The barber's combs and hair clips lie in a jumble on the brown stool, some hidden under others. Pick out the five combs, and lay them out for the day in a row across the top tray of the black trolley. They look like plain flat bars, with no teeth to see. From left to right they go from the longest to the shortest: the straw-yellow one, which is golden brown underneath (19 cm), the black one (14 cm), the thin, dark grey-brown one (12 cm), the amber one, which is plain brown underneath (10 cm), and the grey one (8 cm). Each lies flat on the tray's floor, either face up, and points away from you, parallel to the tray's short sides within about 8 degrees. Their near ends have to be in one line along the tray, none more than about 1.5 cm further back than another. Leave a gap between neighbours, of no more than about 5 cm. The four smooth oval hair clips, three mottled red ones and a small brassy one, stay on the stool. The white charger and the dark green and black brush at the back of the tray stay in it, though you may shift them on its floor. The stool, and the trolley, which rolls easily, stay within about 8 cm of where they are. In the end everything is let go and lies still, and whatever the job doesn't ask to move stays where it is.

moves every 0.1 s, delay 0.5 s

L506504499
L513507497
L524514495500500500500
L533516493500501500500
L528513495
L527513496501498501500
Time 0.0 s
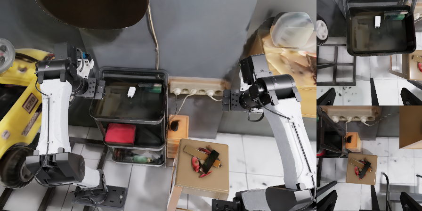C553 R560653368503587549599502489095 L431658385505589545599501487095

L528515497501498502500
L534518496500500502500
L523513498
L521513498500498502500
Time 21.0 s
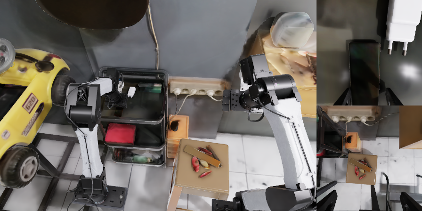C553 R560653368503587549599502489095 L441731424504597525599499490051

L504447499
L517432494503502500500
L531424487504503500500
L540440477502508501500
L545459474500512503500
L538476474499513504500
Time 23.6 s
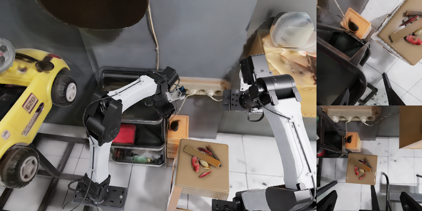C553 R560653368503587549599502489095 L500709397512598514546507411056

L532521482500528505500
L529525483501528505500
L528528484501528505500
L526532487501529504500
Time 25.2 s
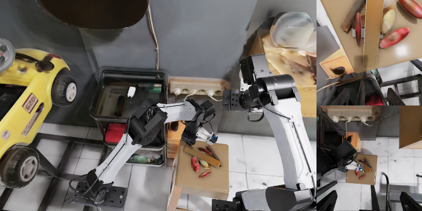C553 R560653368503587549599502489095 L530744383505600503453505412056

L502513494500502502500
L501514493500502502500
L502512494
L501508494
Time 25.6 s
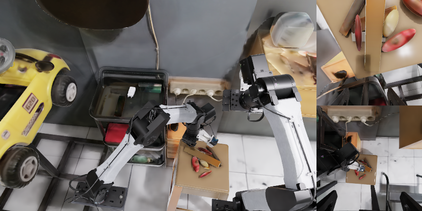C553 R560653368503587549599502489095 L532748383506600504450507414056

L500507494
L498506494499502503500
L498506493499502503500
L498506493499502503500
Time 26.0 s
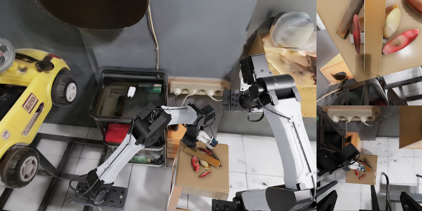C553 R560653368503587549599502489095 L533751383506600504449507414056

L498504494500502503500
L499502494
L498501496
L498501498
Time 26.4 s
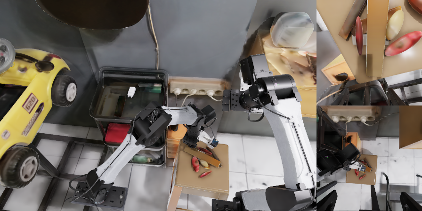C553 R560653368503587549599502489095 L533752384507600505449508414056

L497501500
L498501500
hold
hold
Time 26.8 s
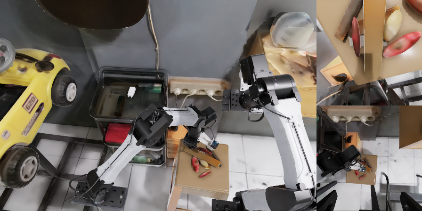C553 R560653368503587549599502489095 L534753382506600505448507415056

hold
hold
L501505501498499500500
L501510502497499501500
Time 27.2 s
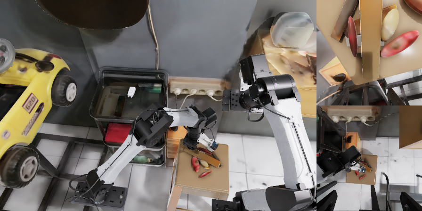C553 R560653368503587549599502489095 L533753382504600505447506415056

L502522501494499503500
L501531499491500505500
L500533497491500504500
L497531495492500503500
L495523495494499501500
L500517498497499499500
L503510500498499497500
L505508502499499497500
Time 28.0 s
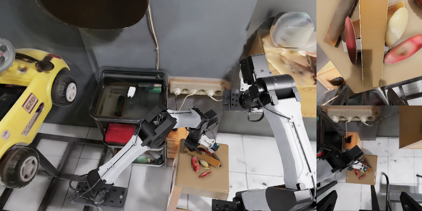C553 R560653368503587549599502489095 L534761382501600501447501415056

L505505502499499497500
L505503502499499497500
L505501502499499497500
L505500503499499496500
